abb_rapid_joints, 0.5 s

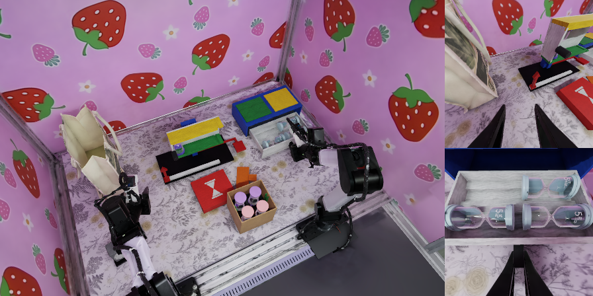R joints -20 82 26 8 -14 -14, 324 -381 34, 69 -1 -73, -2 -100 0, 12. L joints 8 65 31 5 30 16, 345 268 163, 82 -39 -42, -43 -90 0, 45. Camera -185 196 1096, 50 -24 -83, -43 -90 -1
T_ROB_R: MoveAbsJ [-19.8,82.1,26.0,7.9,-13.7,-13.6], vmax, fine, tool0;
T_ROB_R: g_MoveTo 11.9;
T_ROB_L: MoveAbsJ [8.0,65.0,30.7,5.1,30.1,15.6], vmax, fine, tool0;
T_ROB_L: g_MoveTo 44.8;

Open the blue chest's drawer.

T_ROB_R: MoveAbsJ [-20.2,80.9,25.9,7.8,-14.3,-13.6], vmax, fine, tool0;
T_ROB_R: g_MoveTo 0.4;
T_ROB_L: g_MoveTo 45.9;
